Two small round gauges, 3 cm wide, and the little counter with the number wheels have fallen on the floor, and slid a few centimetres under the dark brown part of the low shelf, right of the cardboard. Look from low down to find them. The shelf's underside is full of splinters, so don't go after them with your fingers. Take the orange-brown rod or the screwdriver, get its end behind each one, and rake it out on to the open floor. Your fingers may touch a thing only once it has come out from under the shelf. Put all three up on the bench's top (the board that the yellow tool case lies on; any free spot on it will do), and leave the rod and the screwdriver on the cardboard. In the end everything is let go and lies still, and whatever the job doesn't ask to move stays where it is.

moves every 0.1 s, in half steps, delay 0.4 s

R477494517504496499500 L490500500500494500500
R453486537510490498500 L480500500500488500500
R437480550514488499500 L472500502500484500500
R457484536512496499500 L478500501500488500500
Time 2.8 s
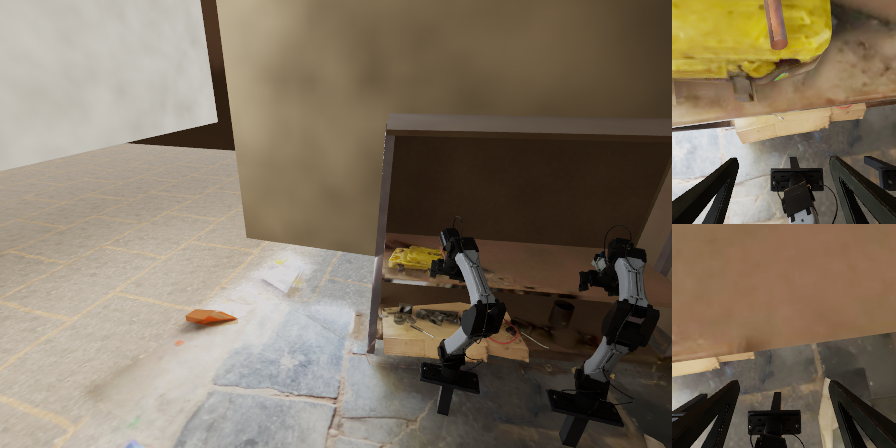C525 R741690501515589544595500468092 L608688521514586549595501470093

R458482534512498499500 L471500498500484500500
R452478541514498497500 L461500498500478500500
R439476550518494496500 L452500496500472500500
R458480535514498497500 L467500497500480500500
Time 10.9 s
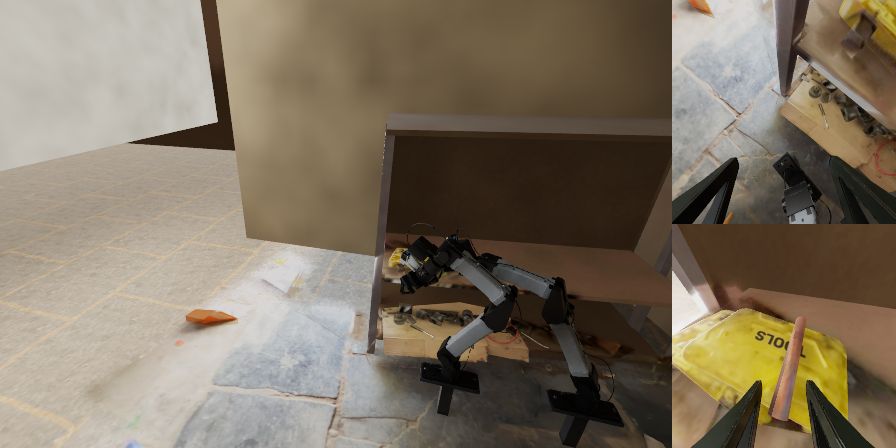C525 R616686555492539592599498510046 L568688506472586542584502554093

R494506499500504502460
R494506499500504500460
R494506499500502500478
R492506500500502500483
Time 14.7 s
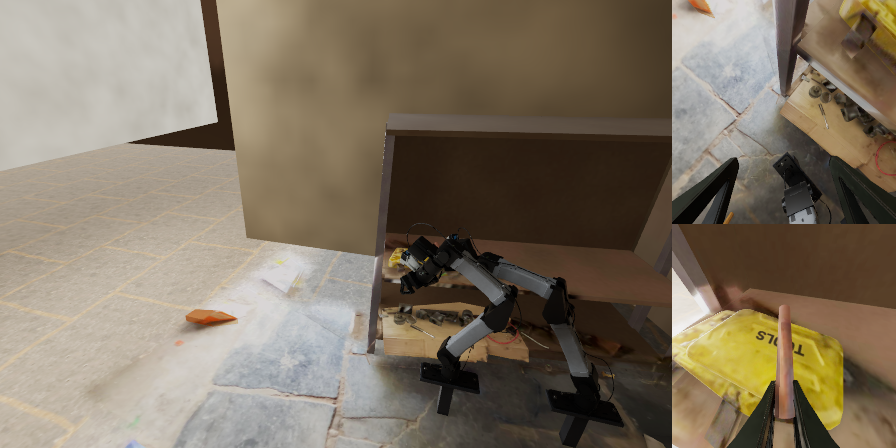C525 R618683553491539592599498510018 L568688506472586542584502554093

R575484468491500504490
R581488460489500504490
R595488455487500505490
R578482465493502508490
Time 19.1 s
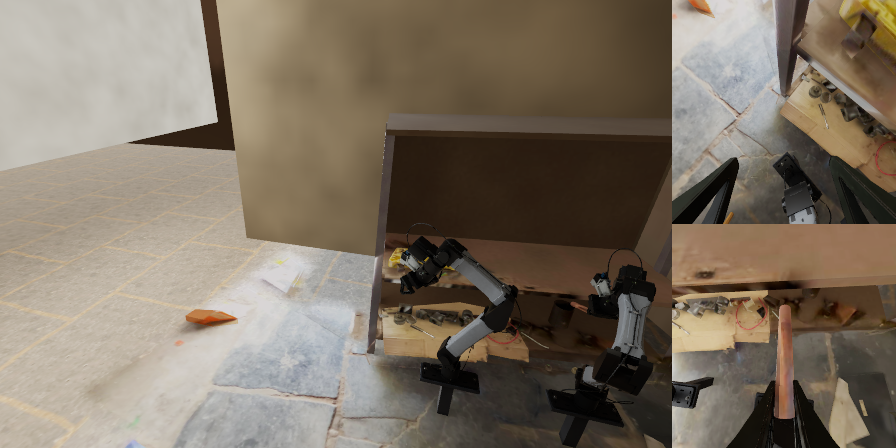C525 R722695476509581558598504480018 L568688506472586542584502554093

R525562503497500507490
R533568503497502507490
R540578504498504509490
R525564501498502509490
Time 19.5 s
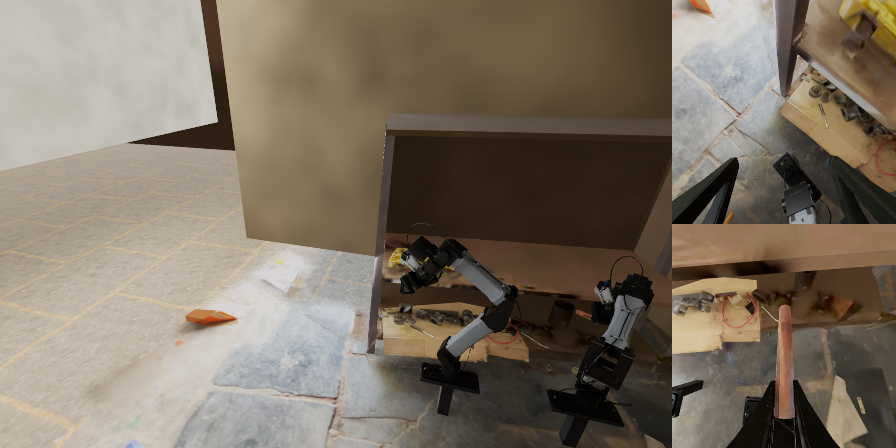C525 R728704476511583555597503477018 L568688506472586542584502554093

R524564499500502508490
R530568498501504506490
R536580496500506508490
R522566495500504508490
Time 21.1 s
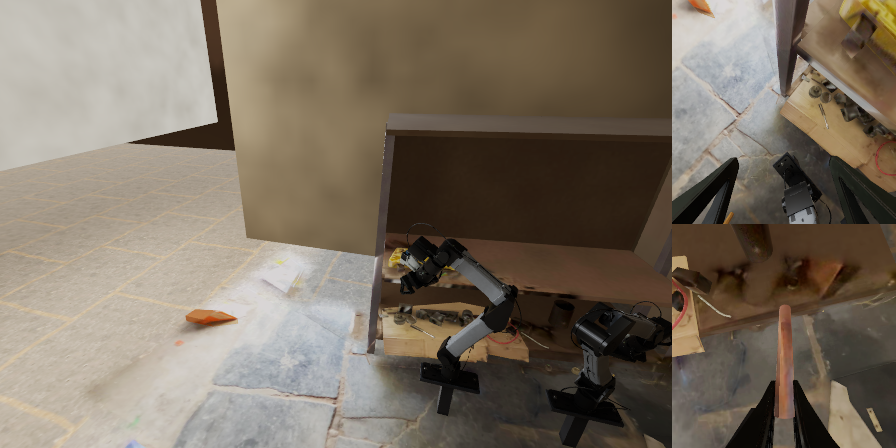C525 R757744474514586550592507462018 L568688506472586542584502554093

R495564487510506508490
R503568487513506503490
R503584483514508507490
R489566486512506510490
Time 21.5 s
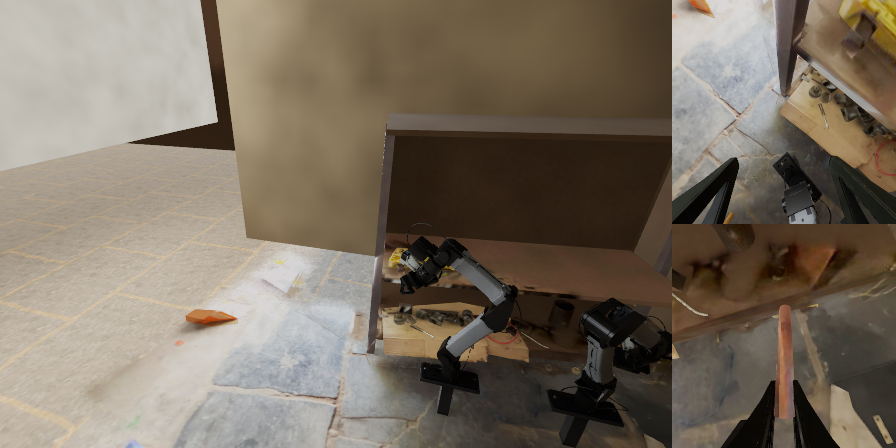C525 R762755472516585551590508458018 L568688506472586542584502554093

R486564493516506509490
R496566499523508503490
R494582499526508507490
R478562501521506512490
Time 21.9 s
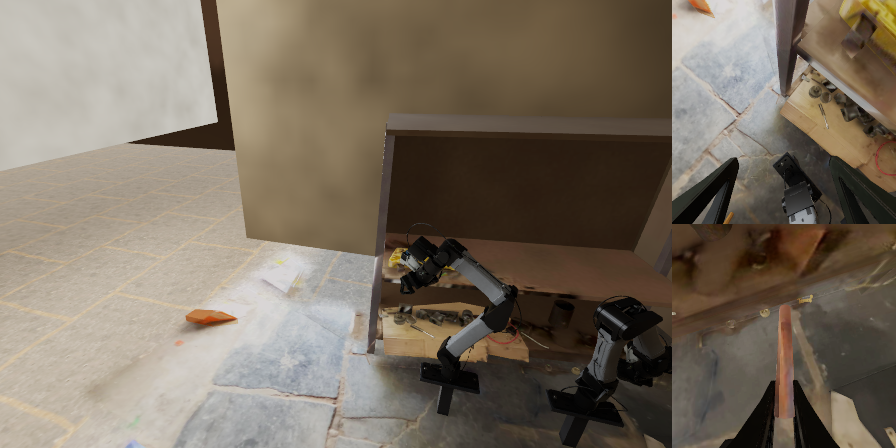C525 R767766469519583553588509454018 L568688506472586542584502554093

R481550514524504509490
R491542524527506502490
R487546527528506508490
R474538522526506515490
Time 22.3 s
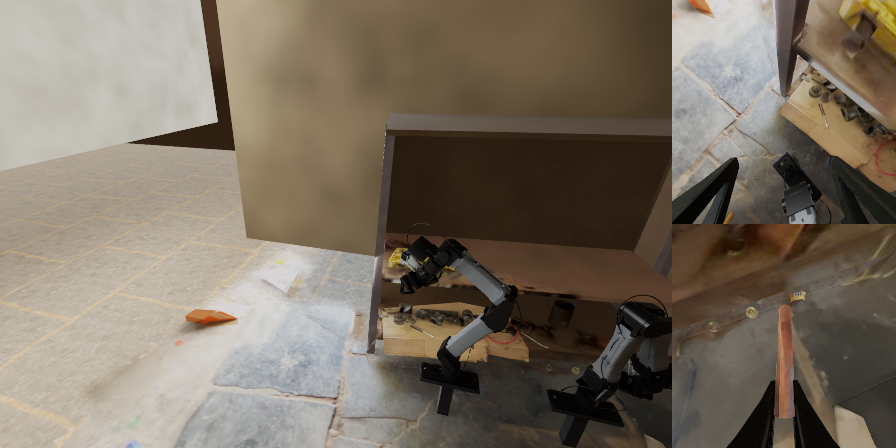C525 R772778468524578558587510451018 L568688506472586542584502554093

R474528522521504514490
R478518521515504511490
R479516519510502510490
R481510518510502508490
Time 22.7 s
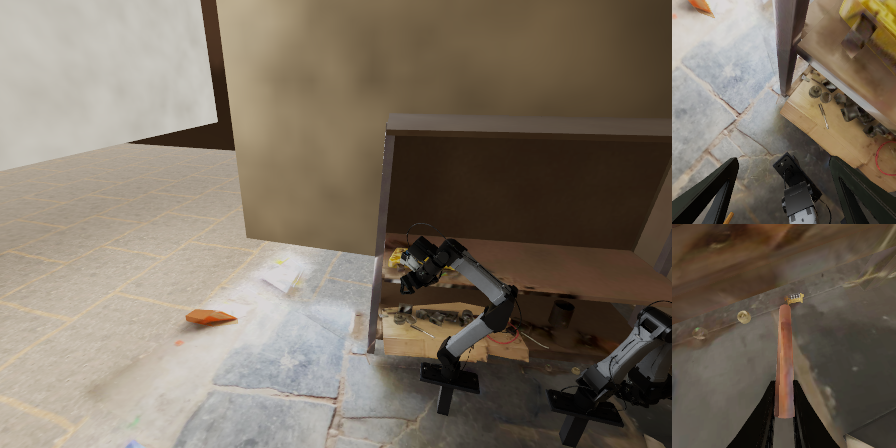C525 R775787471528571565586511451018 L568688506472586542584502554093

R483510516508500509490
R485508515508500509490
R489508517508500507490
R491508516507500505490
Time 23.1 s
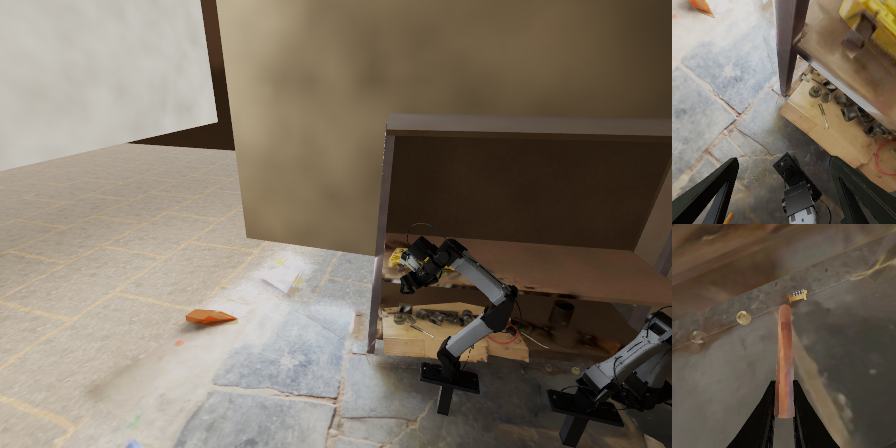C525 R775792473528569567585515450018 L568688506472586542584502554093

R488504513507500505490
R486498509505500505490
R487494507505500505490
R487492507505500505490
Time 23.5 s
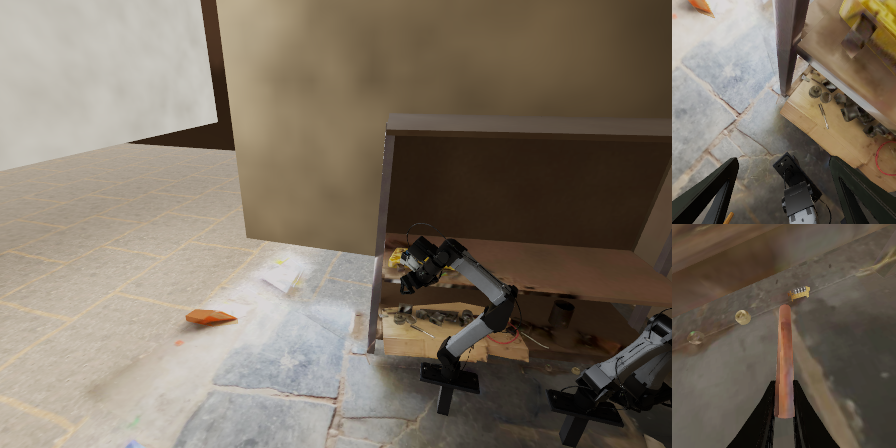C525 R774794474527568568585517450018 L568688506472586542584502554093

R489492504505500503490
R489492506505500503490
R489492506505500503490
R489492504505500503490
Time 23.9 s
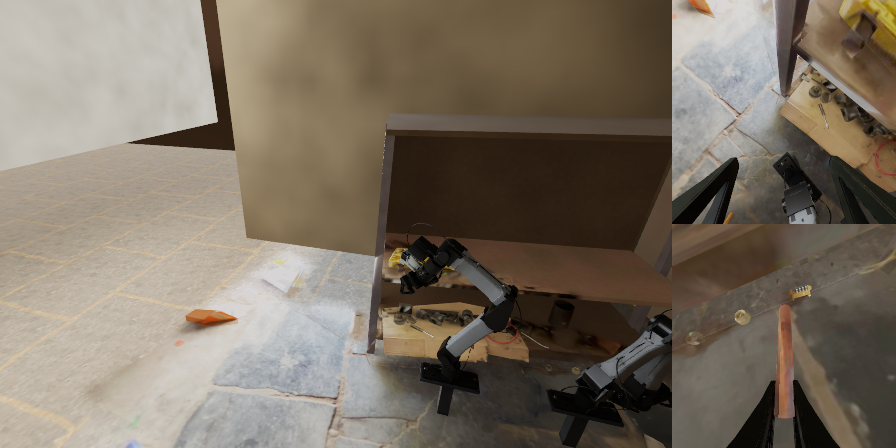C525 R774795475526568568585517450018 L568688506472586542584502554093

R489492504505500503490
R489492504505500503490
R489492504505500503490
R489492504505500503490
R489492504
R489494504
R493494504
R495496503
R497496503
R496496501
R496496501
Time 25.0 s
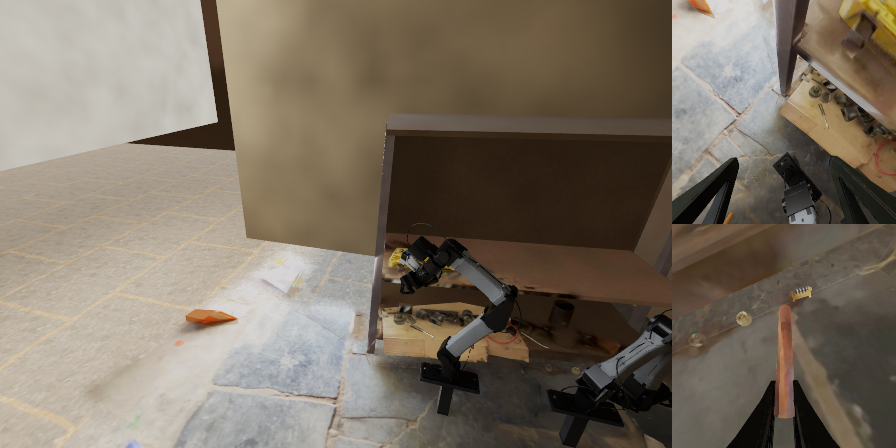C525 R774795475526567569584519450018 L568688506472586542584502554093

R496496501
R496496501
R496496501
R498496500
R500496502
R502496502
R502496502
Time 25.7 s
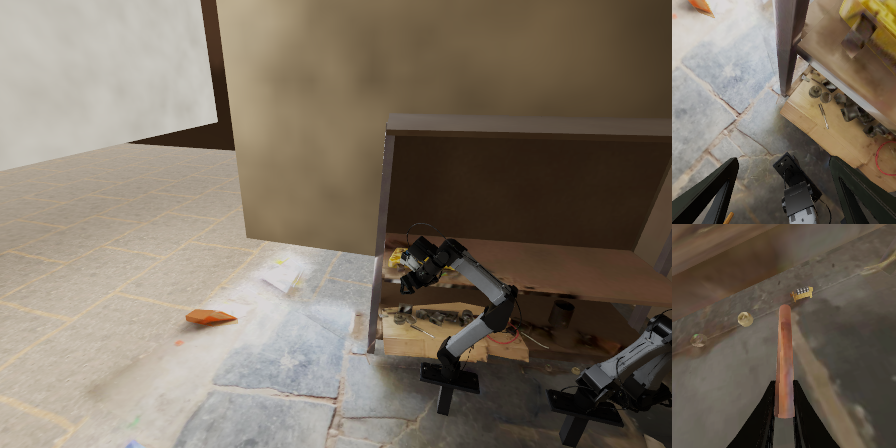C525 R773795475526567569584519450018 L568688506472586542584502554093

R502496502
R502496502
R489502525506510511490
R478506550513518524490
R485520565516522525490
R497534562514524526490
R517544552506522519490
R535546548502518510490
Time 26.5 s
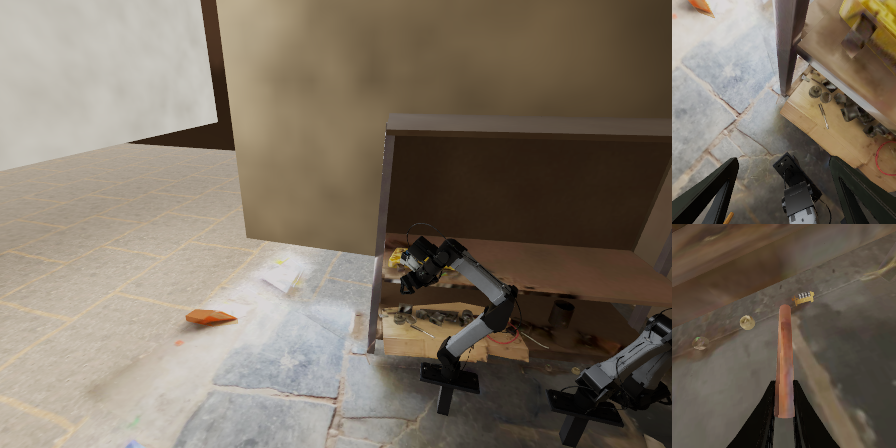C525 R774793478527565571585519450018 L568688506472586542584502554093

R548544545498516498490
R546546543497514495490
R540546522495518497490
R536544505494524499490
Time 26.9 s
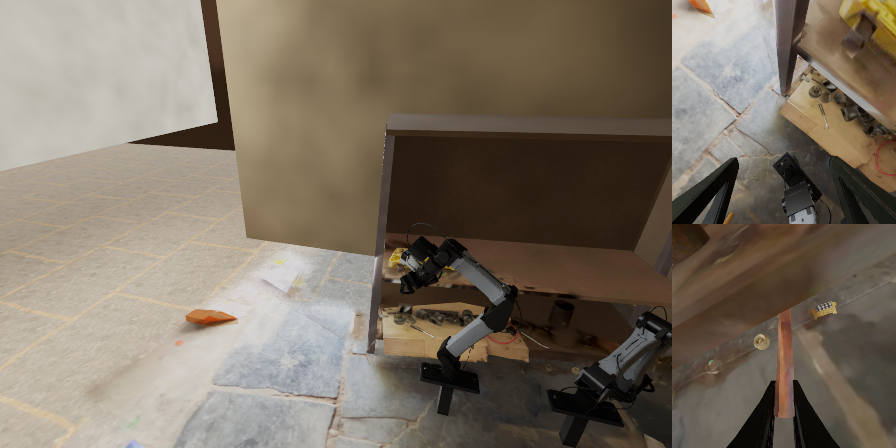C525 R772796491526560576581529449018 L568688506472586542584502554093

R526538480491538504490
R518534468489548506490
R523530462487556507490
R526530458487562507490
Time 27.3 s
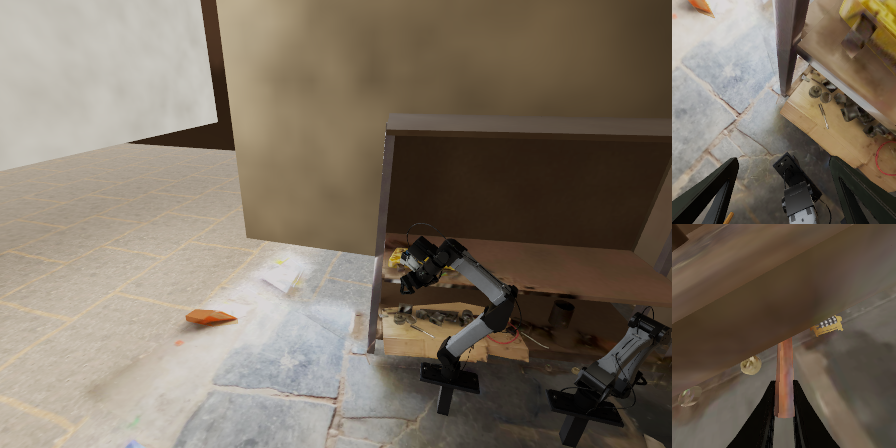C525 R778801499531557576580527447018 L568688506472586542584502554093

R537524461488564503490
R545520464490568500490
R556520445489566498490
R565520423489568496490
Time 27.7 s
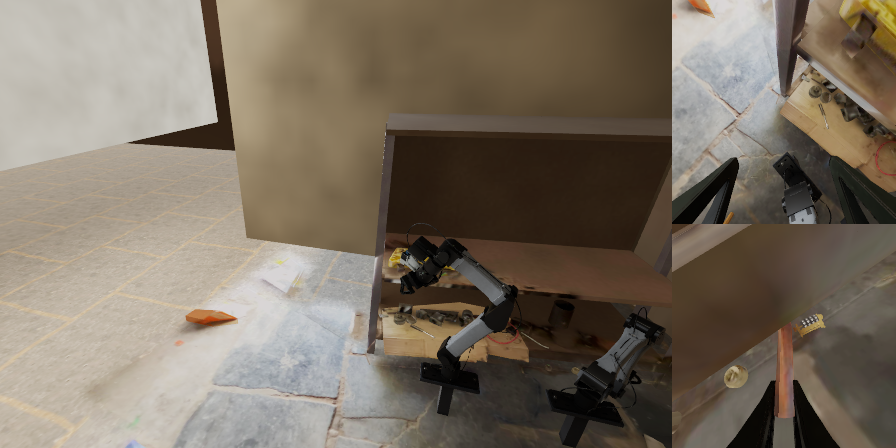C525 R781802498544558569570526433018 L568688506472586542584502554093

R559524393485554499490
R545526378484538501490
R528526400484526503490
R520524412484514501490
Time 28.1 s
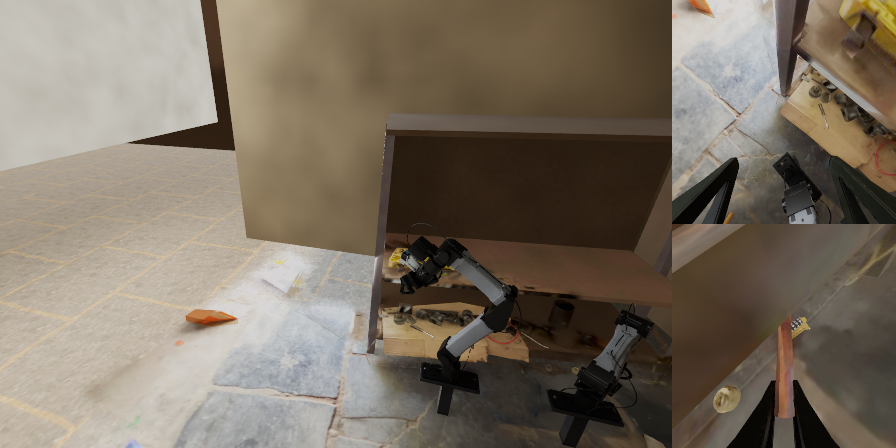C525 R785802498558558557554525420018 L568688506472586542584502554093

R521520418486510501490
R519520426488508501490
R536498429491504494490
R556472435493500487490
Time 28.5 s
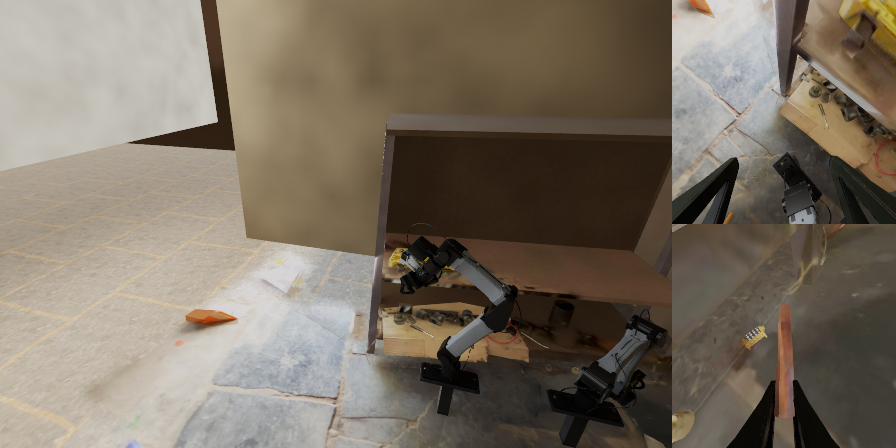C525 R793802484568559543538523410018 L568688506472586542584502554093

R534444448491484488490
R507416474492468490490
R476424503489452486490
R458450515486446484490
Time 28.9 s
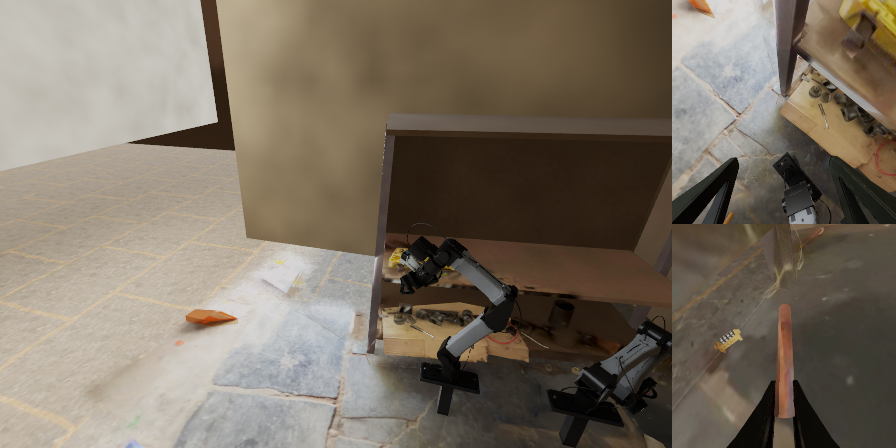C525 R797803473570560539534520408018 L568688506472586542584502554093

R449478519485444487490
R445486520483446487490
R453484520484446481490
R458486521485446479490
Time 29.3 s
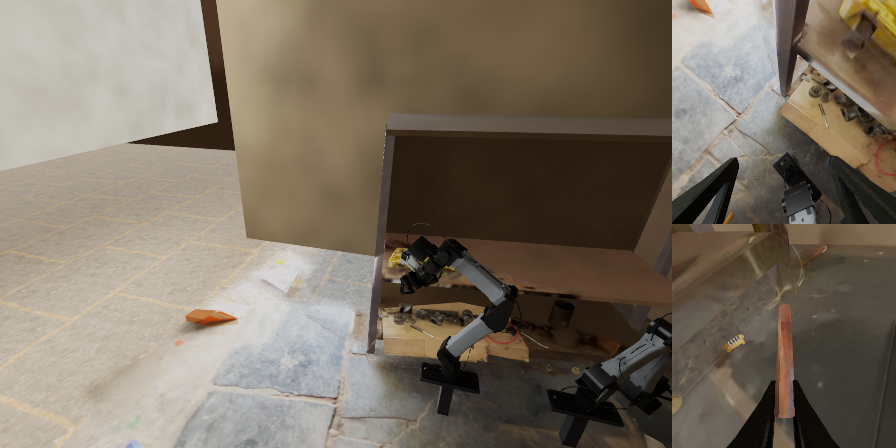C525 R798792469566559547547517413018 L568688506472586542584502554093

R457490519485446479490
R455492520487446478490
R454492522489446478490
R452494527491446477490
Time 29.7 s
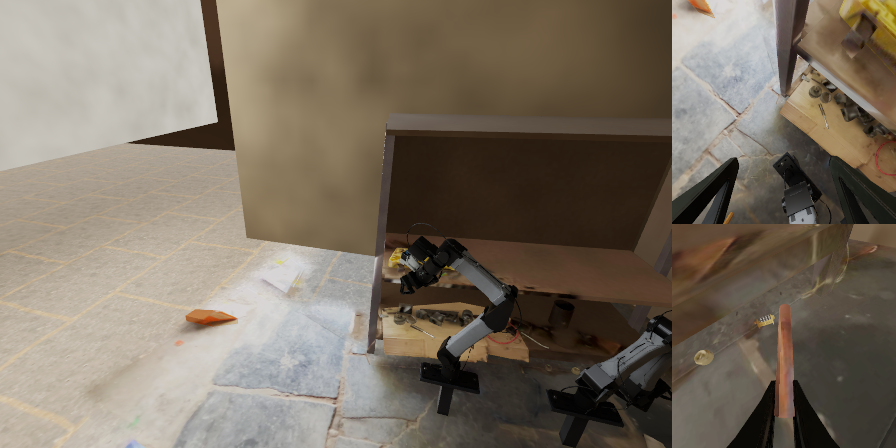C525 R788791473552561560569511429018 L568688506472586542584502554093

R450492525491446475490
R448492523493446475490
R442492525492444473490
R442492525494442473490
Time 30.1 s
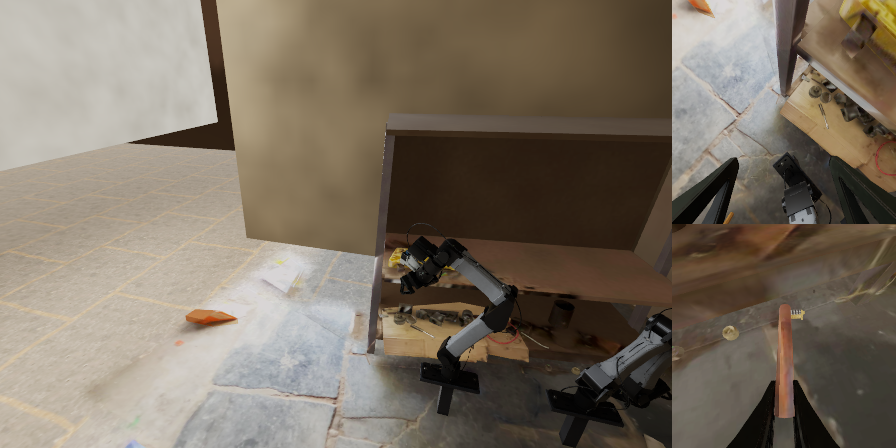C525 R780791477538562569586503450018 L568688506472586542584502554093

R441498523496442472490
R445500522496444472490
R447502521496444472490
R456502522498448474490
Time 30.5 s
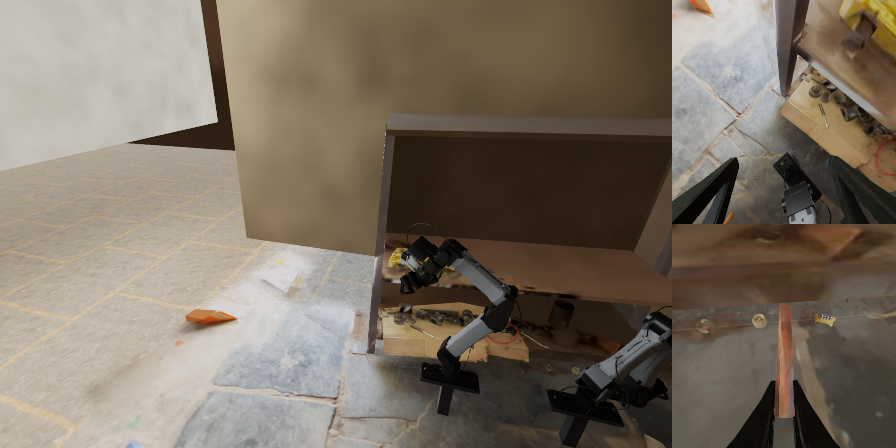C525 R770791480523563574596496473018 L568688506472586542584502554093

R475500516501460475490
R493506514502472479490
R501512514501482485490
R501518512500488492490
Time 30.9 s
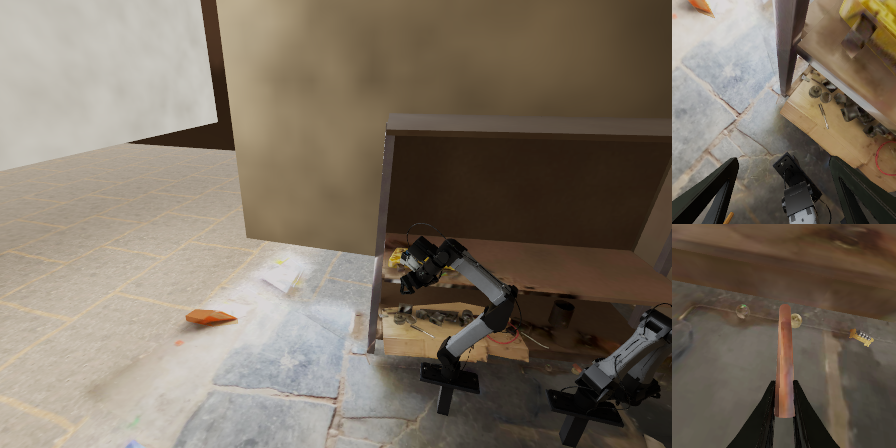C525 R759792483506564577599489501018 L568688506472586542584502554093

R496522509500490498490
R495524507500492500490
R498522509500492498490
R493524508498494498490
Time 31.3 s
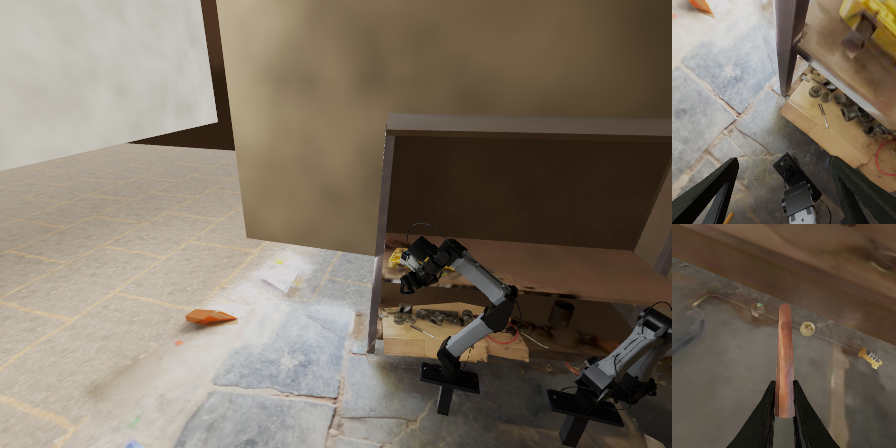C525 R757793485501563578597481515018 L568688506472586542584502554093

R497518507
R498516502
R502512500
R504512499
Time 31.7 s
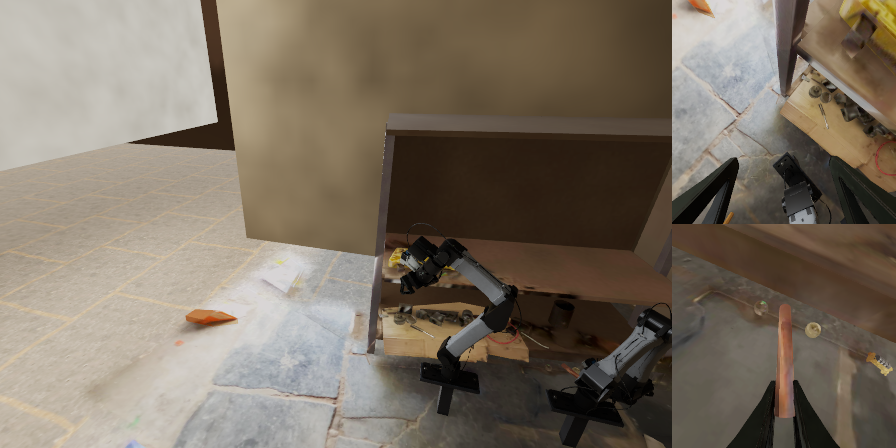C525 R756795487498563577596480518018 L568688506472586542584502554093

R504512499
R504512499
R502512498
R502512498
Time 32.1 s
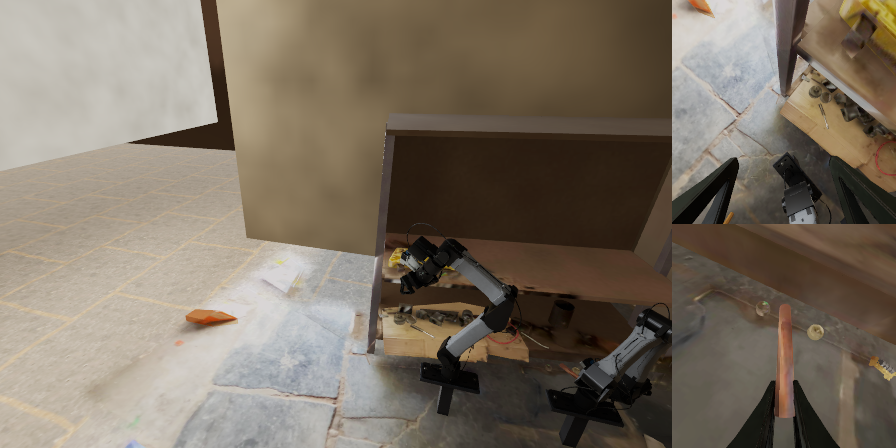C525 R755796487498563578596480520018 L568688506472586542584502554093

R502510498
R502508500
R502508500
R502508498
R502508498
R502508498
R502508498
R502508498
R502508498
R503508497
R504506499
R502504500
hold
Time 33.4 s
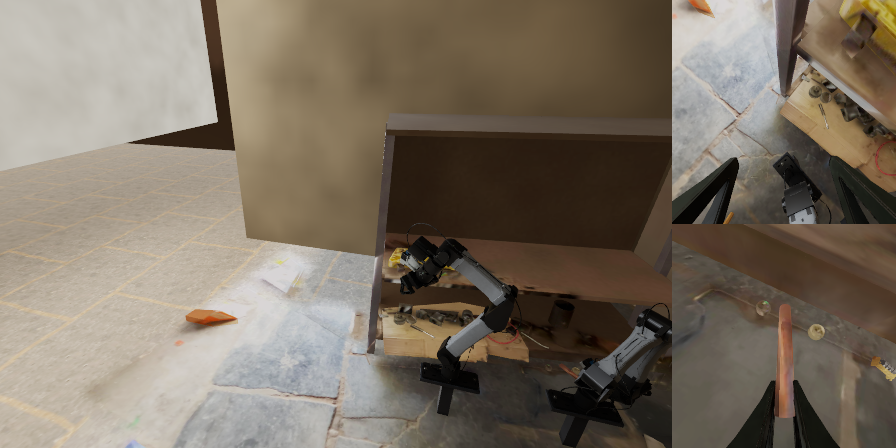C525 R755796488497563577596480520018 L568688506472586542584502554093

hold
hold
R496516519501492504490
R492530539502486510490
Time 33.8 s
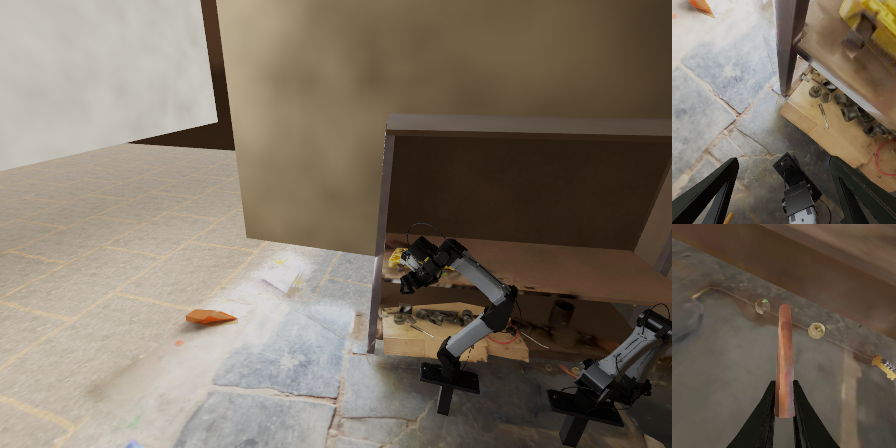C525 R756797487497564577596480520018 L568688506472586542584502554093

R493536553504482509490
R491532555504482511490
R488528550506480509490
R490524547506478507490
R483520526504478507490
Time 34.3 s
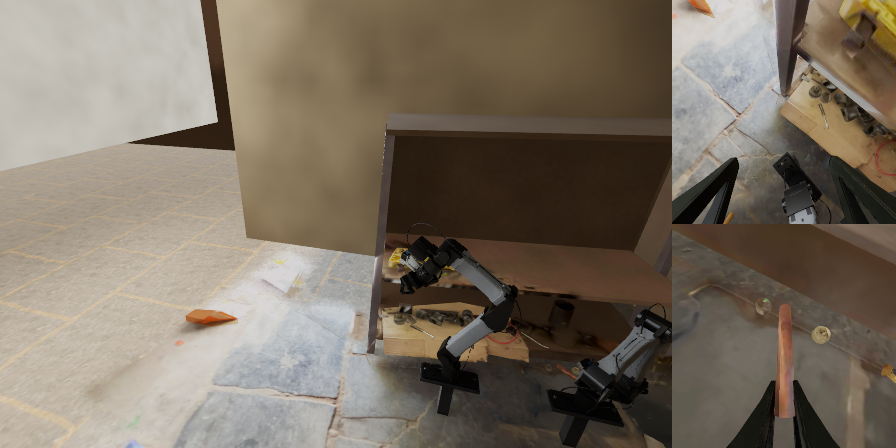C525 R756801491493564577595480525018 L568688506472586542584502554093

R477516509499476506490
R476502495495472507490
R476488491491466508490
R468498482488464509490
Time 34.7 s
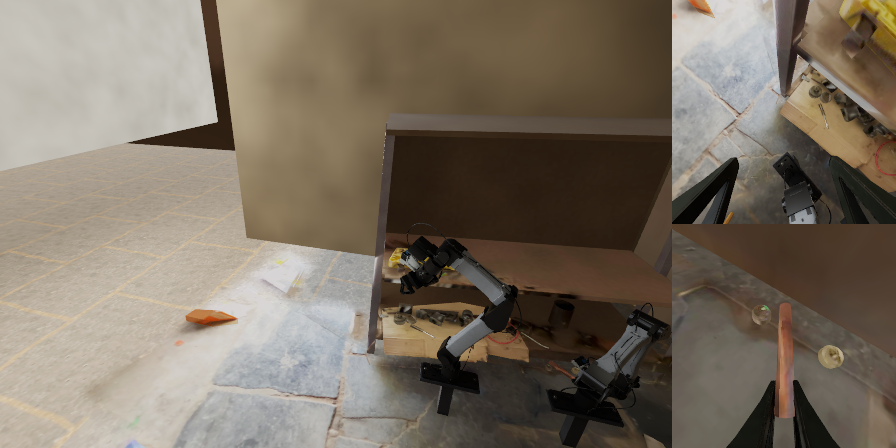C525 R756805500482561577592482536018 L568688506472586542584502554093

R471508480489464504490
R476508483489462506490
R469508480486462513490
R458506466483464516490
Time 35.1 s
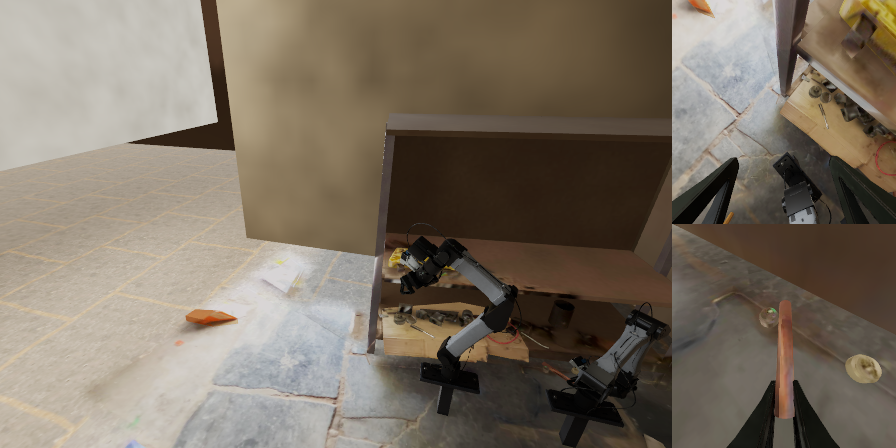C525 R750807499463561570588499548018 L568688506472586542584502554093

R449504454479468517490
R440500441477474517490
R436500438477478517490
R440498441479484517490
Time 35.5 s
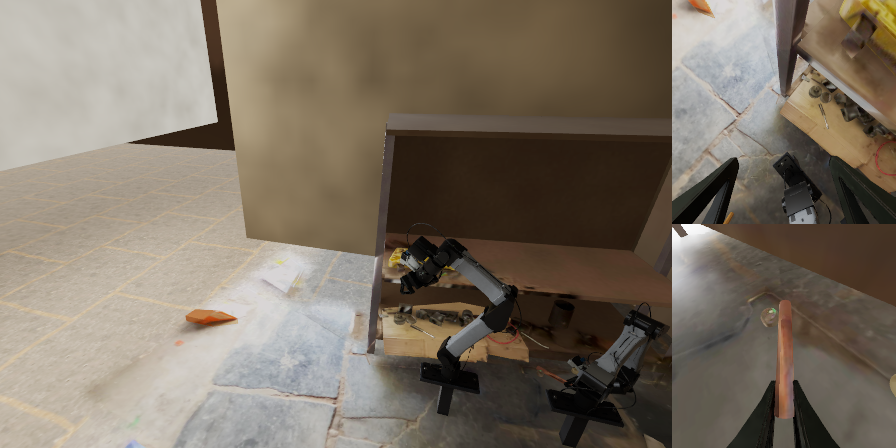C525 R744806496444561555577515562018 L568688506472586542584502554093

R434494432474486522490
R430492423469484525490
R446494438474488520490
R470472453480498510490
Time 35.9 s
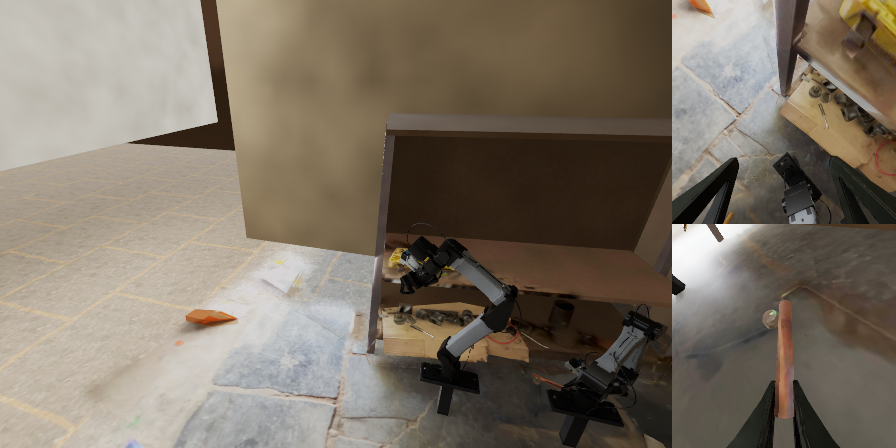C525 R736806489431560541567530568018 L568688506472586542584502554093

R488446464482508504490
R512422481492524500490
R544414503504538491490
R568438512513536483490
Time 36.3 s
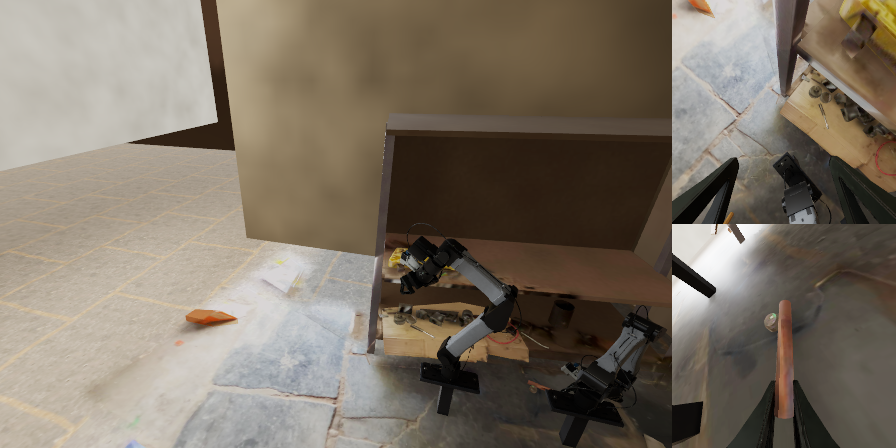C525 R727805480423557529558545568018 L568688506472586542584502554093

R577458514519530482490
R570476514517522482490
R578480512518520478490
R595480512520520471490
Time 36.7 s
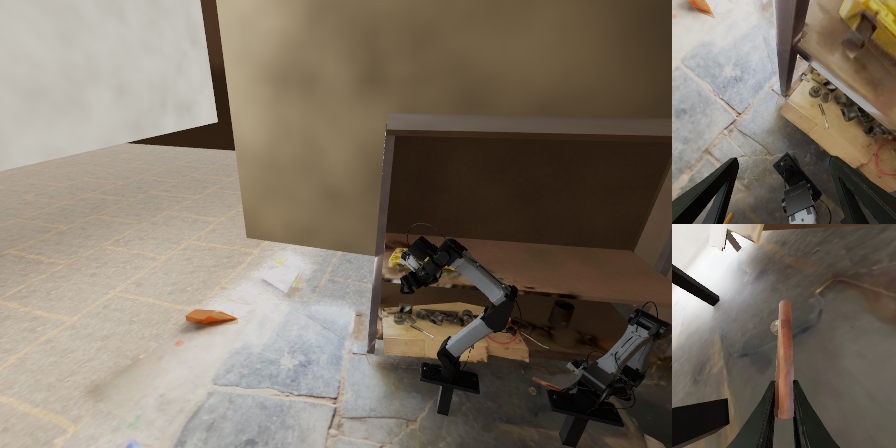C525 R730796478428560535566544560018 L568688506472586542584502554093

R599480512520520471490
R600480509521522473490
R600480507519522473490
R599480505519524473490
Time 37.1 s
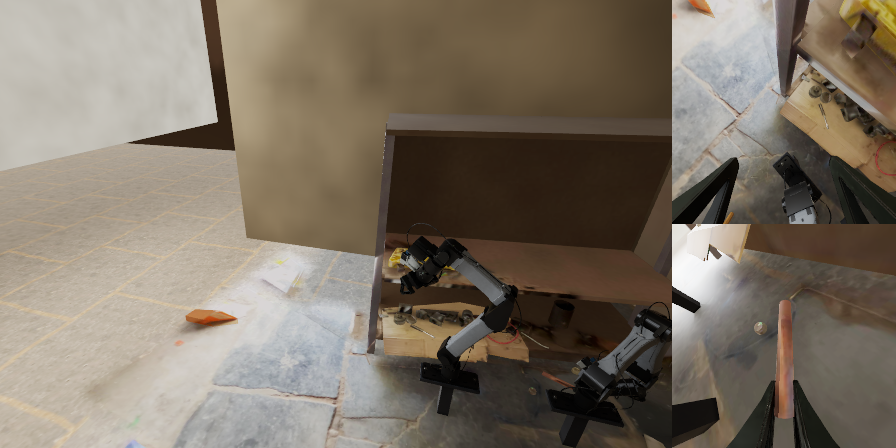C525 R740793479438563547576535554018 L568688506472586542584502554093

R601484503519524473490
R602488501519526475490
R588490500516522480490
R582490499515522483490
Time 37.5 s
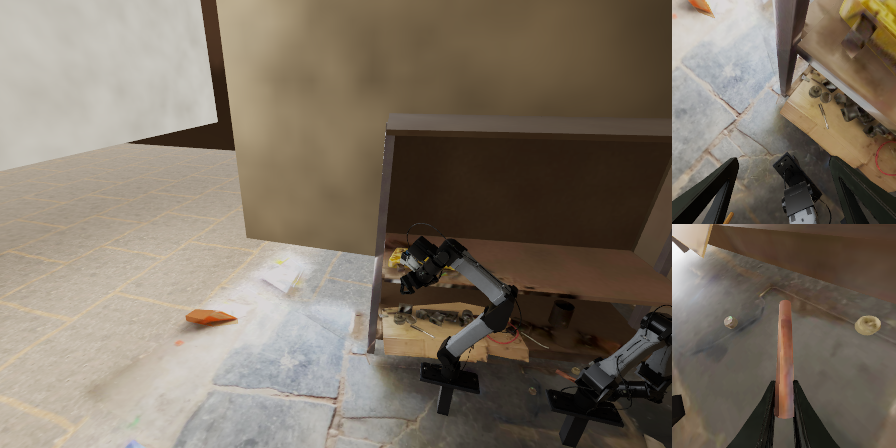C525 R754794480452566557585520548018 L568688506472586542584502554093

R571492499514520487490
R567492498514518489490
R559494498512518491490
R542494497511514494490
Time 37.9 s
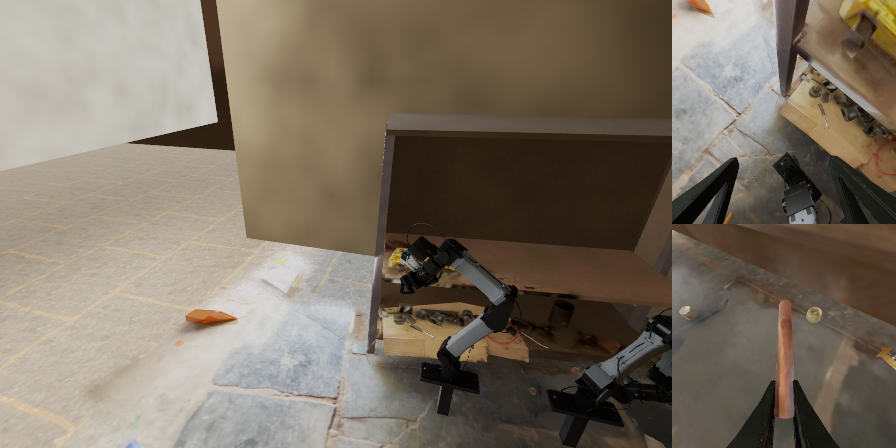C525 R769794480469568566591502540018 L568688506472586542584502554093

R531498502510512498490
R526504505508510500490
R524506505508508500490
R522506506506508501490
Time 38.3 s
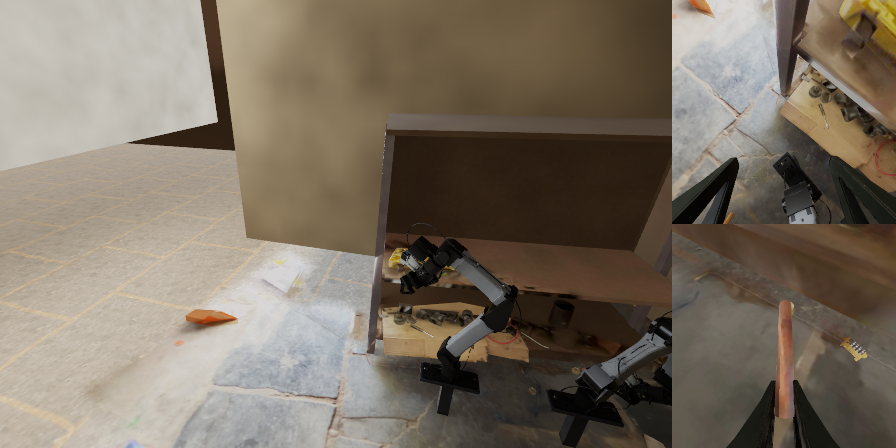C525 R779794480480567571594492534018 L568688506472586542584502554093

R520504506506506499490
R520502506506506499490
R518504506506506501490
R516502507506506501490
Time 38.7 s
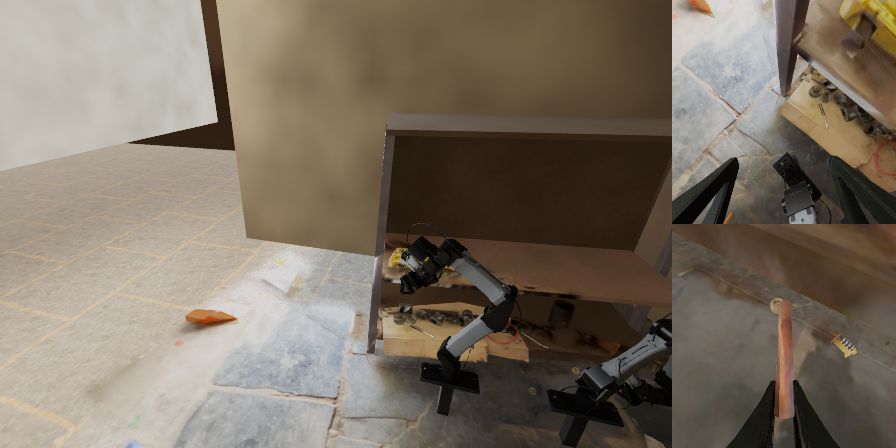C525 R782796481483566573594489532018 L568688506472586542584502554093

R509498504507506503490
R507494503505504503490
R505494503505504503490
R505494503505504503490
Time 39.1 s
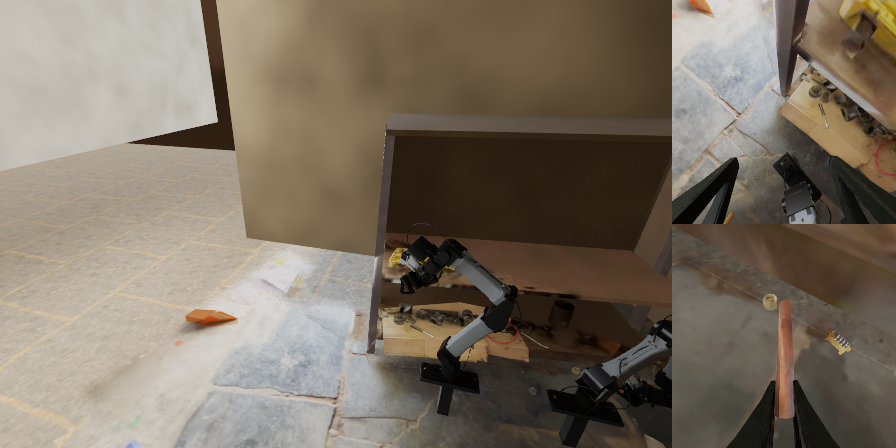C525 R785797481486566574594486530018 L568688506472586542584502554093

R505494503505504503490
R504494501505504503490
R504494501505502503490
R505494503505502503490
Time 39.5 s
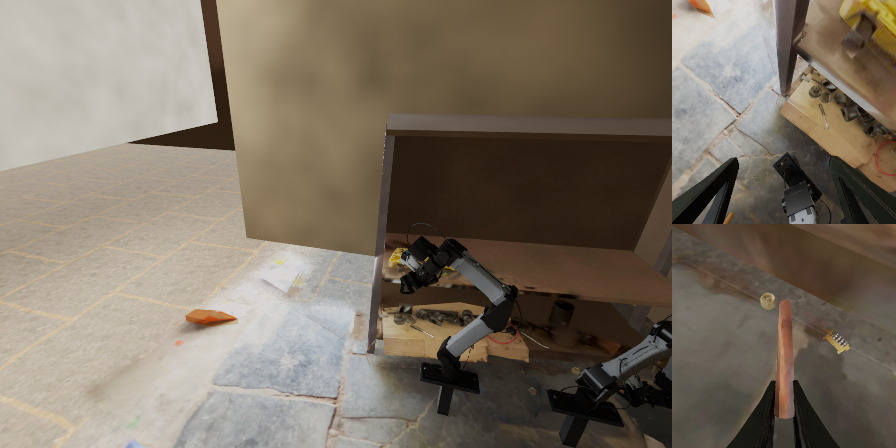C525 R786798482487566574595486529018 L568688506472586542584502554093

R505494503506502501490
R504494501506502501490
R500494502505502503490
R500496502505502503490
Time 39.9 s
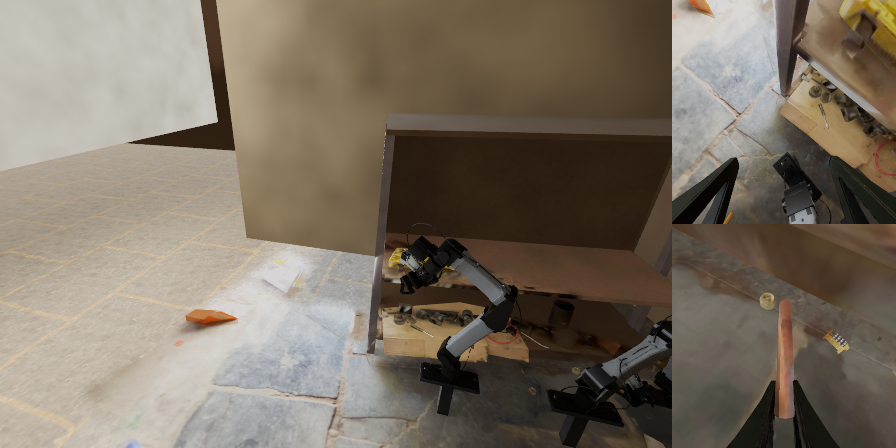C525 R786798482487566574595486529018 L568688506472586542584502554093

R500496502505502503490
R500496502505502503490
R500496502505502503490
R500496502505502503490
R500494502505502503490
R500494502505502503490
R502496502
R502496500
R502496500
R502496502
R502496502
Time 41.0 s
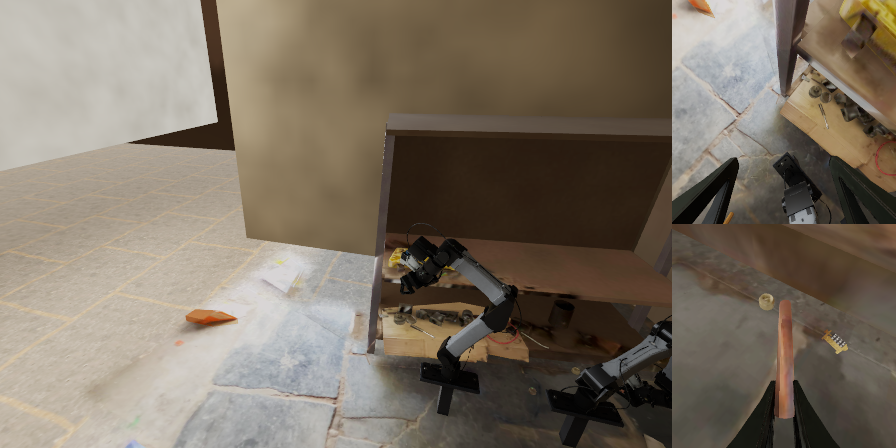C525 R786798482487566574595486529018 L568688506472586542584502554093

R485510517502504502490
R467524536502506500490
R451534549498506502490
R446540552496508509490
R458538542496508509490
R464538530494506511490
R471526516497496513490
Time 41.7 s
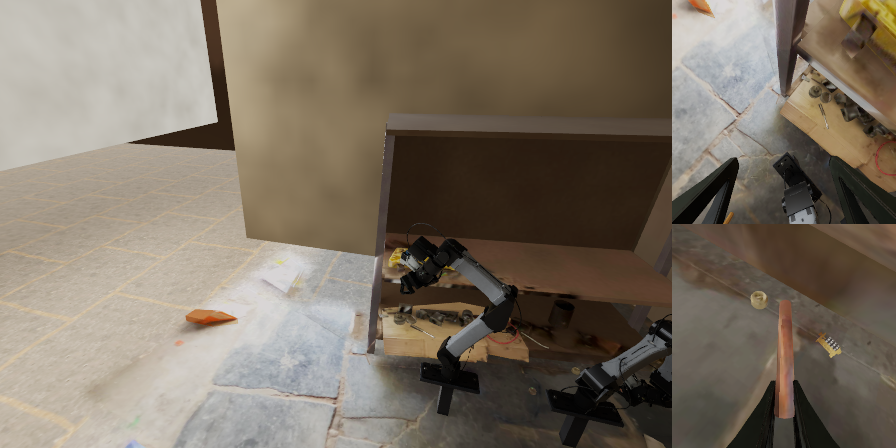C525 R787800486493565575593478528018 L568688506472586542584502554093

R479514509500486510490
R472510494491478516490
R457510481484472522490
R450508476482468522490
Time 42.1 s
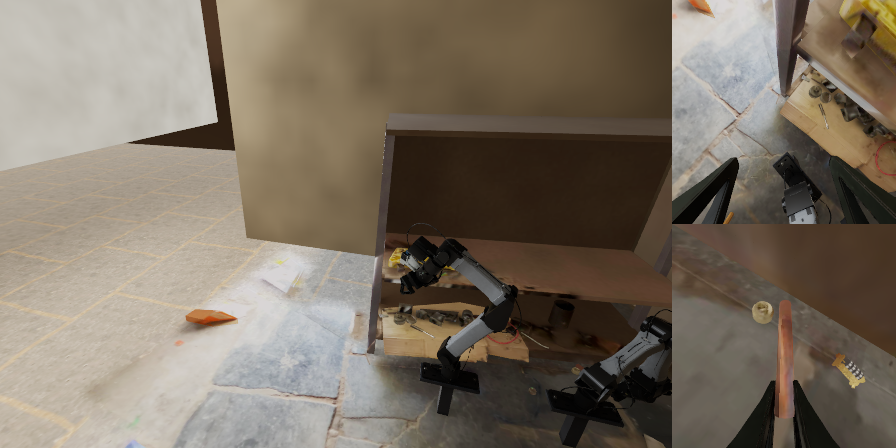C525 R782805494493565576593476529018 L568688506472586542584502554093

R457508479482464520490
R456508477484466520490
R453508473483468518490
R443508461483476518490
